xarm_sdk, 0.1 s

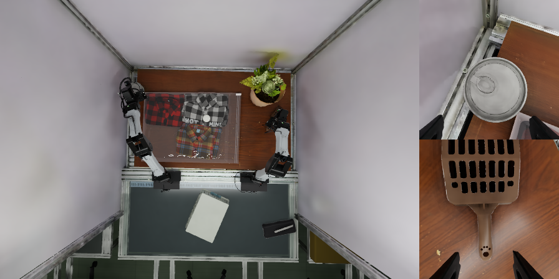R 366 -417 53, 16 -12 -98, -61 -79 0, 56. L 562 516 67, 59 22 -78, 35 -94 0, 90. Camera 187 14 1387, 5 0 -100, 2 -100 0
right.set_servo_cartesian([366.0, -416.9, 52.6, 179.9, -11.7, -37.6])
right.set_gripper_position(523)
left.set_servo_cartesian([562.4, 516.0, 67.4, 179.8, -39.1, 20.9])
left.set_gripper_position(846)

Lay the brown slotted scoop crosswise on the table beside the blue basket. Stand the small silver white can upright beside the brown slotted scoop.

right.set_servo_cartesian([367.9, -415.2, 37.9, 179.8, -11.5, -37.4])
right.set_gripper_position(525)
left.set_servo_cartesian([576.2, 515.1, 60.2, 179.8, -39.1, 21.1])
left.set_gripper_position(850)
